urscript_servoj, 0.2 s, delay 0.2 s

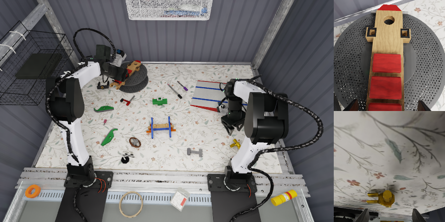R joints -1 99 64 -73 11 -28, 222 -341 56, -32 -19 -93, 48 -88 1, 49. L joints -5 118 93 -28 13 15, 529 225 112, 58 -26 -77, -41 -91 1, 67. Camera -189 -47 818, 56 3 -83, 3 -100 -1
servoj([-0.0164, 1.7339, 1.1224, -1.2802, 0.1907, -0.4817]) # right
rq_move(120) # right
servoj([-0.0822, 2.0508, 1.6224, -0.4876, 0.2245, 0.2598]) # left
rq_move(71) # left

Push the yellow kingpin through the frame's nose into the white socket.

servoj([-0.0246, 1.7171, 1.0549, -1.2549, 0.2033, -0.4942]) # right
rq_move(119) # right
servoj([-0.0798, 2.0893, 1.6443, -0.4342, 0.2427, 0.2713]) # left
rq_move(68) # left
